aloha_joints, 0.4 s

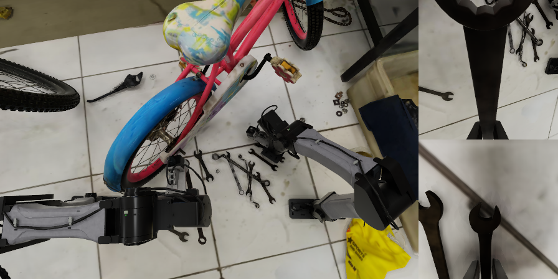R joints 37 96 53 -48 1 -20, 208 -229 14, -1 -1 -100, 83 -55 -1, 14. L joints -86 92 103 -81 -2 -93, 33 47 253, 7 -31 -95, 11 -94 32, 13. Camera 64 10 881, 21 -1 -98, 1 -100 1
[-1.505, 1.613, 1.795, -1.415, -0.039, -1.620, 0.14, 0.646, 1.669, 0.929, -0.834, 0.013, -0.344, 0.15]

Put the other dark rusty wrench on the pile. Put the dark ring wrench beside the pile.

[-1.529, 1.679, 1.626, -1.231, 0.068, -1.715, 0.00, 0.646, 1.669, 0.929, -0.834, 0.013, -0.344, 0.00]
